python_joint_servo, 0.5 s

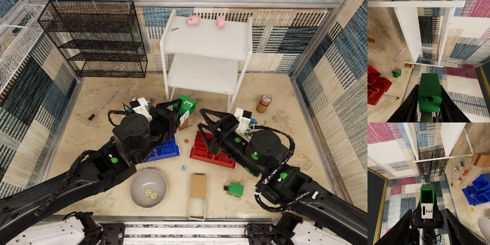R joints 44 59 35 20 1 97, 275 -50 297, 74 67 -7, -13 4 -99, 62. L joints -48 73 48 18 -15 -93, 320 21 297, 83 -54 -14, 14 -5 99, 34. Camera -2 0 744, 52 1 -86, 0 -100 -1
right.servo_j([0.762, 1.021, 0.618, 0.344, 0.015, 1.688])
right.gripper.move(0.062)
left.servo_j([-0.833, 1.267, 0.830, 0.306, -0.255, -1.628])
left.gripper.move(0.034)

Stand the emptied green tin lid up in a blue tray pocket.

right.servo_j([0.760, 1.065, 0.677, 0.317, 0.003, 1.686])
left.servo_j([-0.830, 1.263, 0.829, 0.305, -0.254, -1.626])
left.gripper.move(0.023)
